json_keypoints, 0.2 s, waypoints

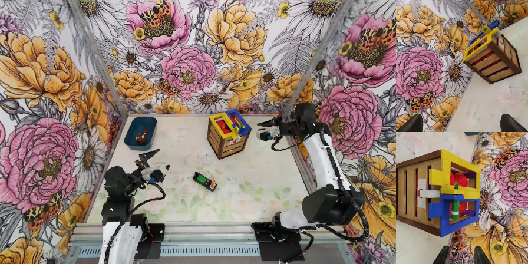R 373 -231 305, 54 65 -53, 52 23 82, 25. L 209 198 295, 73 -69 -4, -48 -46 -75, 77. Camera -138 63 879, 64 -1 -77, 0 -100 1
{"right": {"points": [307.9, -309.4, 368.1, 361.2, -236.3, 286.2, 384.9, -226.0, 323.3]}, "left": {"points": [121.9, 280.0, 299.3, 185.9, 175.1, 258.4, 232.3, 220.2, 330.9]}}

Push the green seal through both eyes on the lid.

{"right": {"points": [311.8, -313.8, 364.8, 365.9, -243.1, 281.3, 389.6, -232.7, 317.3]}, "left": {"points": [121.8, 280.0, 299.5, 185.9, 175.2, 258.7, 232.0, 219.9, 330.9]}}
